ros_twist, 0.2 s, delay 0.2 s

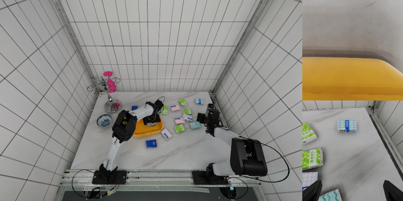R 387 -361 106, 77 -22 -59, -24 -97 6, 93. L 383 54 19, 15 5 -99, 24 -97 -2, 82. Camera -120 48 890, 65 1 -76, 0 -100 -1

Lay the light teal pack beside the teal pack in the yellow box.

right_twist: {linear: {x: -0.029, y: 0.079, z: -0.037}, angular: {x: 0.24, y: 1.31, z: 0.48}}
right_gripper: {position: 0.093}
left_twist: {linear: {x: -0.111, y: 0.180, z: 0.158}, angular: {x: -0.04, y: 0.00, z: -0.03}}
left_gripper: {position: 0.082}
